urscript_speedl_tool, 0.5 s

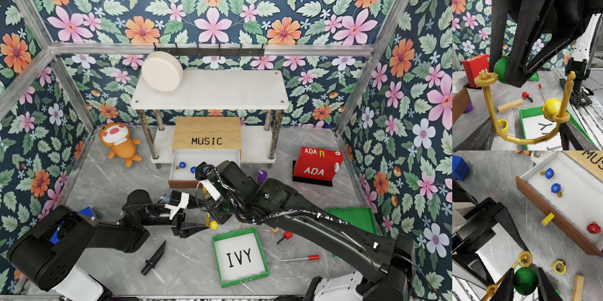R -31 642 358, -46 77 44, 68 -1 73, 25. L -55 698 343, 100 0 0, 0 1 -100, 68. Camera 883, 1 76 65, 100 -1 0

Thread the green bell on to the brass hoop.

speedl(in_tool([0.000, 0.000, -0.001, 0.00, 0.00, 0.00]), a=5) # right
rq_move(216) # right
speedl(in_tool([-0.001, -0.002, -0.002, 0.01, -0.01, 0.00]), a=5) # left
rq_move(100) # left
